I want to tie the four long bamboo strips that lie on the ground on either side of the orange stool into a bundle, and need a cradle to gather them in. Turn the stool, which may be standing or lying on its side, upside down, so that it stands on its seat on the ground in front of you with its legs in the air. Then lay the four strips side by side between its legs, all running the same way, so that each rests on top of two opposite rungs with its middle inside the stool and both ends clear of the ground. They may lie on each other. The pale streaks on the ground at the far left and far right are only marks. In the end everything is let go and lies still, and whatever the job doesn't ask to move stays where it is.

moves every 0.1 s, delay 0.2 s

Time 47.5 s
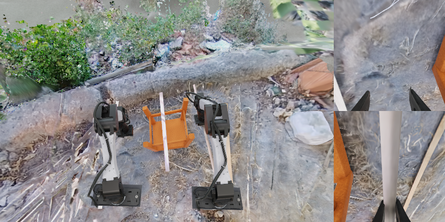C559 R549785393519598496598482512013 L422805382508600499599492507052

R501476516507502499490 L460514479497504502500
R501479512506502499490 L467512481497503502500
R501487509504501499490 L467511484498504502500
R500496503 L467510488499505502500
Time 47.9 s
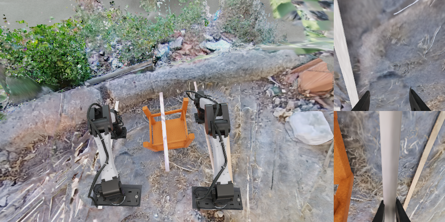C559 R550780396519598501598481510013 L411808378506600497600495507052

L466509490500504502500
L467508493501503502500
L477504497501503502500
L481503498501503501500
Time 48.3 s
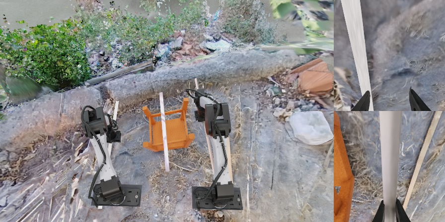C559 R550779397520598502598480509013 L402812374504600495600496505052

L484502498501503501500
L483503497
L484503497
R500502499 L486502498
